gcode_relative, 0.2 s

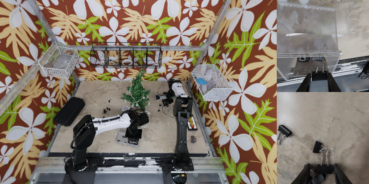R 474 -288 16, -7 26 -96, 99 15 -3, 41. L 130 -31 72, -25 -7 -97, -14 -98 10, 25. Camera -116 -51 891, 64 0 -77, 0 -100 0

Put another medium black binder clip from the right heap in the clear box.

T1 G91 G1 X-0.5 Y0.1 Z-0.1 A0.1 B-0.2 C0.1 S42.2
T2 G91 G1 X0.5 Y-0.4 Z-4.5 A-0.2 B0.0 C0.2 S11.3
